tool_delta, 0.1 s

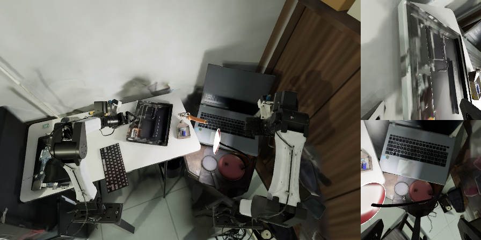R 315 647 410, -1 89 47, 100 3 -3, 95. L -271 898 624, 60 62 50, 76 -63 -13, 93. Camera 948, 1 82 57, 100 -1 0

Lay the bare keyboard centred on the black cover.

R500500500500500500501 L503500483505499501501
